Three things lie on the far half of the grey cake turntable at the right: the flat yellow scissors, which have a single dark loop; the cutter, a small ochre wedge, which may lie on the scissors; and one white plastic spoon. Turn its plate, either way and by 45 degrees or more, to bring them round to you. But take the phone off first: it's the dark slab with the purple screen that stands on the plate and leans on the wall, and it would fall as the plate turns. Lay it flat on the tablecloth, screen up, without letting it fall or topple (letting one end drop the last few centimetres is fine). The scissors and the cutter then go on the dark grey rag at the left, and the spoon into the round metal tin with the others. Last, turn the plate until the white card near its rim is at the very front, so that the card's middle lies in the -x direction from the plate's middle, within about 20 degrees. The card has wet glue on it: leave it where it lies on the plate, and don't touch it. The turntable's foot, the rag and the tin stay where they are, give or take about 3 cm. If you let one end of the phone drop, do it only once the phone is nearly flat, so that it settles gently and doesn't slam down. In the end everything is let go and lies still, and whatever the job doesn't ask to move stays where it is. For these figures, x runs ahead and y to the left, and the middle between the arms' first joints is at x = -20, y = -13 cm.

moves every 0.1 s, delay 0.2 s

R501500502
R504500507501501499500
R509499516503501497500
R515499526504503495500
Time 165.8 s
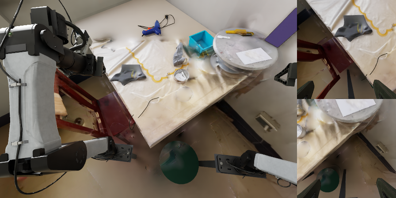C563 R615596315508587549599499486092 L436597332504588546600500492092

R521499535505504493500
R525498542507505491500
R529495548509506489500
R531494552510507489500
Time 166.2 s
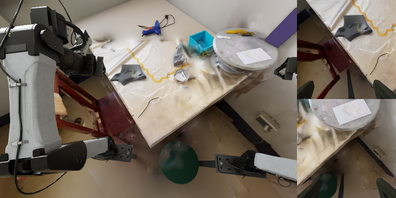C563 R620597324513584553599495484092 L436597332504588546600500492092

R533494555510509488500
R534491559512510487500
R535489561514511487500
R536489561515513487500
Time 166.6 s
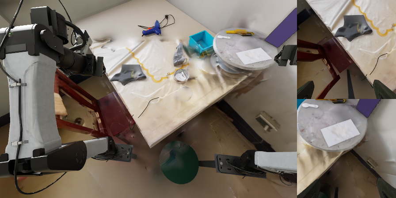C563 R630598343526575561596485478092 L436597332504588546600500492092

R536491560516514487500
R535492558516514487500
R533494555517515488500
R532494552517516489500
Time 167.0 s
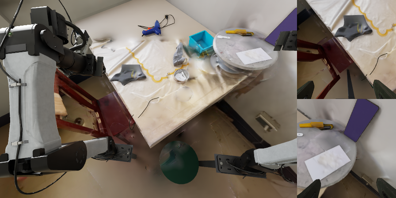C563 R641597365542559569591477464092 L436597332504588546600500492092

R529496548518516490500
R527498543519516491500
R524500538518516492500
R521502533518516494500
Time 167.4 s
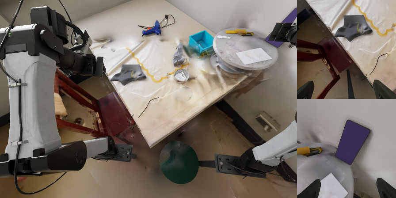C563 R651598383558539572582475448092 L436597332504588546600500492092

R518503529518516494500
R515504524518515495500
R513506519518514496500
R511507514517513497500
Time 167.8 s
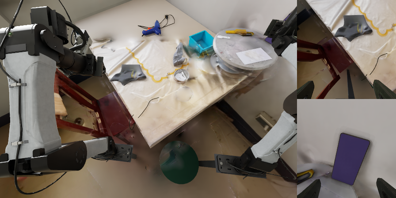C563 R658601395570519569572480433092 L436598332504588546600500492092

R509508511515513499500
R507507508514511499500
R504505506514510499500
R503504504512508500500
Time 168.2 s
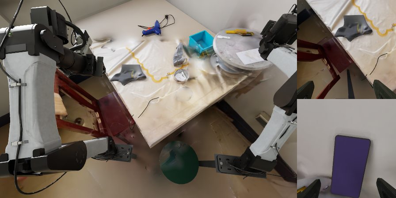C563 R662606400578506562562489423092 L436598332504588546600500492092

R501503504509506500500
R500499503508505500500
R499496503506503500500
R498494503505502500500
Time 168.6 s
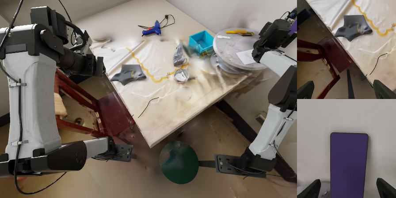C563 R663609401582500557557495418092 L436598332504588546600500492092

R497493504505501500500
R497493504505501500500
R497494504505501500500
R497497503503500500500
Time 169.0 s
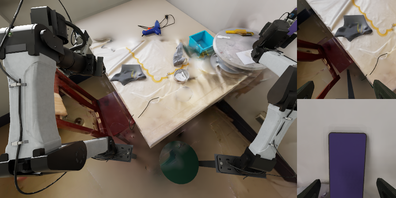C563 R664609401583499555555496417092 L436598332504588546600500492092

R499500502
hold
hold
hold
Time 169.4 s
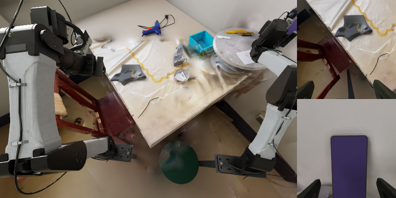C563 R663608402583497555555499417092 L436598332504588546600500492092

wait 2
R504501502500500501500
R508503504499500502500
R512506505498500503500
R514509505498500503500
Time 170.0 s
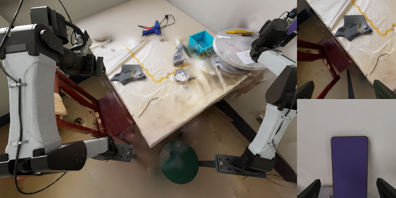C563 R663608403583497555555500417092 L436598332504588546600500492092

R514509505498500503500
R515508503
R515506502
R513506502
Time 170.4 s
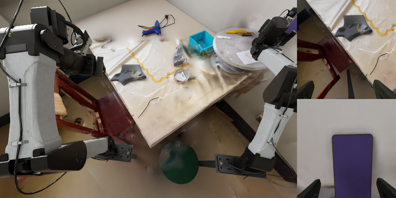C563 R664609405584500555555500416092 L436598332504588546600500492092

R512507503498499502500
R513509503497499503500
R511507502498499502500
R509504500
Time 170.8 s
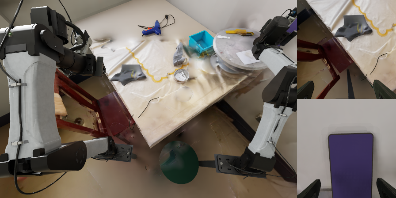C563 R667610406584501554554501416092 L436598332504588546600500492092

R507504500
R506504500
R506504500
R506505500
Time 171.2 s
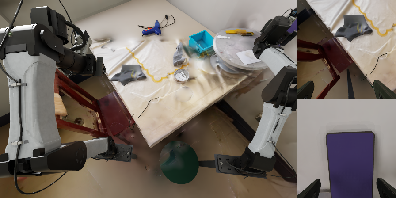C563 R668611406584502554554501416092 L436598332504588546600500492092

R505504499
R503502500
hold
hold
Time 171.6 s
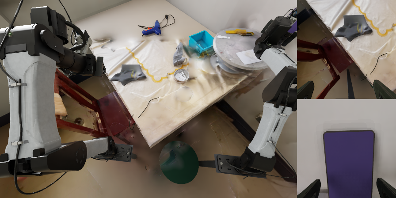C563 R670612406584503554554501416092 L436598332504588546600500492092

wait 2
R501500499
R502500499
R503500499
R504501499
R504500499
R503501499
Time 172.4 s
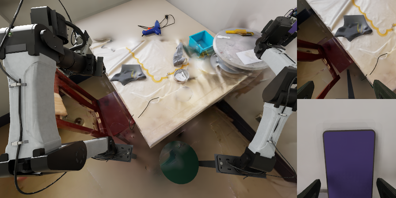C563 R670612406584503555555500416092 L436598332504588546600500492092

hold
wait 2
R503501501
R506502503
R509503504
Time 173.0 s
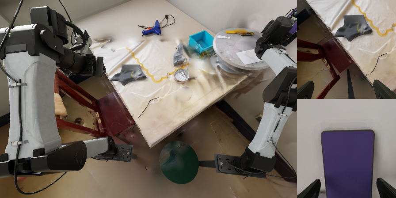C563 R671612406584503555555500416092 L436598332504588546600500492092

R510504505
R508503504
R506502503
R503500502
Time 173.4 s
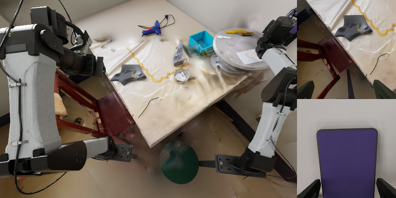C563 R673613408584503554554500416092 L436598332504588546600500492092

hold
R500499500500500500481
R500500500500500500481
R500500500500500500489
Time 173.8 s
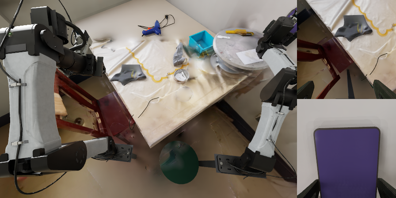C563 R674613409584503555555500416089 L436598332504588546600500492092

R500500499500501500489
R500500499500501500489
R500489497501501499490
R499478496503500499490
R498465493505500498490
R497452490507500497490
R497453490507500497490
R497454490507500498490
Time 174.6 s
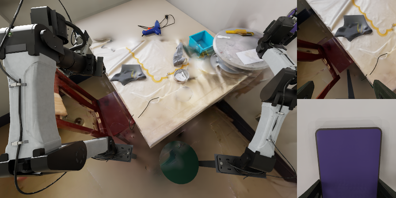C563 R674613409583503555555500417085 L436598332504588546600500492092

R497454490507500498490
R497454490507500497490
R497454490508500497490
R497454490508500497490
R497456491507500497490
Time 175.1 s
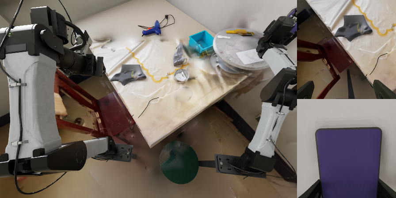C563 R674613409583504555555500417085 L436598332504588546600500492092

R498462492506500498490
R499476494504500498490
R500491498
R501503501
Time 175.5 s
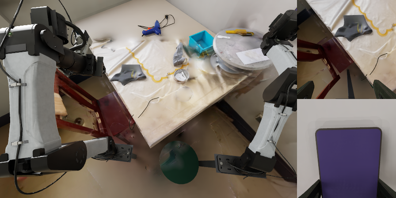C563 R673602406583499555555504417085 L436598332504588546600500492092

R501509502
R501509502
R501509502
R500509502
R501509502
R501508502
R500508502
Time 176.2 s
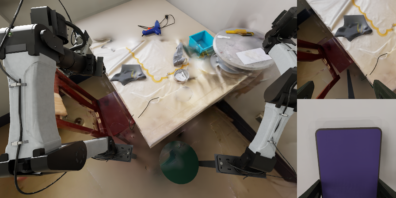C563 R673600406583497555555505417085 L436598332504588546600500492092

R500508501
R500508502
R498508500498500501490
R495509499498500502490
R489510496497500504490
R482504493498500505490
R475495486498500506490
R467480482501500506490
R457468479503500507490
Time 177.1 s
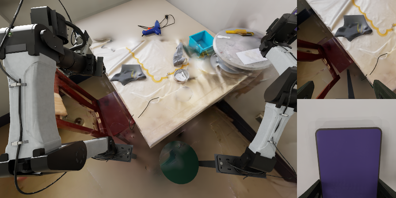C563 R673611405584506554555499416085 L436598332504588546600500492092

R452471479502500509490
R452478478502500510490
R455484477502501510490
R457487475501502510490
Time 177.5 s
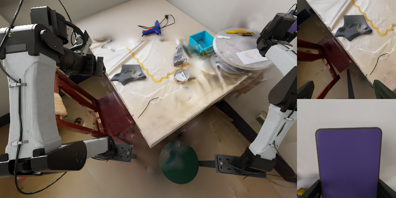C563 R661611400582518555556497417085 L436598332504588546600500492092

R458487475501503510490
R457486475502503510490
R458484475502504510490
R458485475502504510490
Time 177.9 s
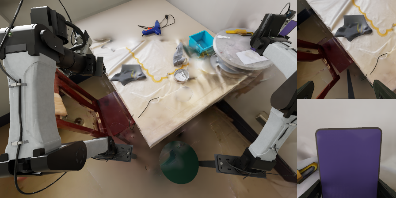C563 R648614394578532553558495418085 L436598332504588546600500492092

R459485476503504510490
R459485477503504509490
R458485478503504509490
R457486479503503510490
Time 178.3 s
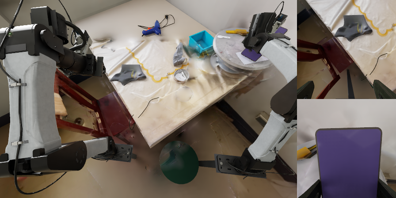C563 R635617386574545549558494418085 L436598332504588546600500492092

R457486481503503510490
R457485482503503511490
R456486483504502511490
R456486485504502511490
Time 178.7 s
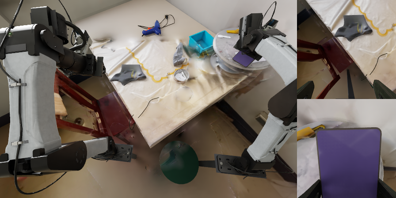C563 R622620378570557543557492418085 L436598332504588546600500492092

R457487484503503511490
R458485485504504510490
R458490486503504510490
R458497485501503510490
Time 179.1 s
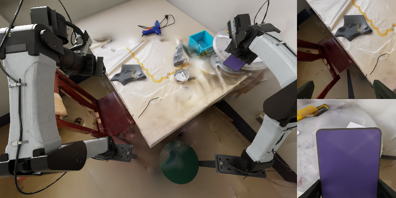C563 R609621371563567539558492419085 L436598332504588546600500492092

R459503486500503510490
R460509487498503510490
R461512487497503510490
R463517488496503510490
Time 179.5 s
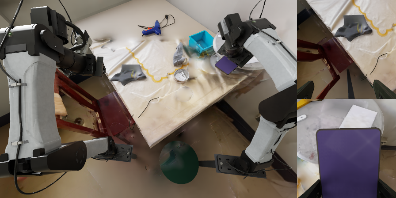C563 R596620365555575536558496419085 L436598332504588546600500492092

R465520488496503510490
R469525488495503510490
R471530487494502510490
R474539485491502510490
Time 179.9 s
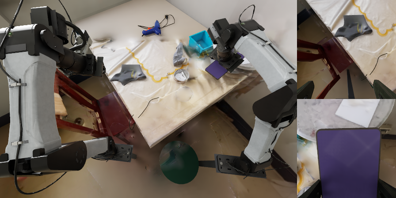C563 R585625361546583531558498419085 L436598332504588546600500492092

R475543485491502510490
R475543486492501510490
R475544485491501509490
R477543485491501508490
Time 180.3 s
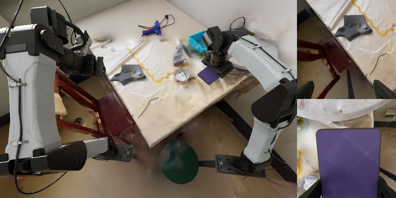C563 R577636358536590525557500418085 L436598332504588546600500492092

R480541487493501507490
R486534488493501504490
R489531488493500502490
R491527490495500501490
